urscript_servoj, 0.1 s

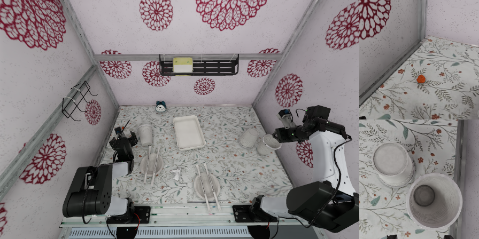R joints -30 83 84 -65 -11 -33, 306 -443 233, 49 -6 -87, 8 -99 12, 42. L joints 5 88 23 50 -22 -5, 382 397 126, 87 44 -24, 45 -89 -1, 91. Camera -54 60 800, 64 -1 -77, -1 -100 0
servoj([-0.5208, 1.4416, 1.4717, -1.1332, -0.1934, -0.5830]) # right
rq_move(137) # right
servoj([0.0858, 1.5361, 0.3957, 0.8639, -0.3808, -0.0810]) # left
rq_move(0) # left

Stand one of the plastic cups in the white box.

servoj([-0.5121, 1.4682, 1.4224, -1.1357, -0.1726, -0.6206]) # right
rq_move(143) # right
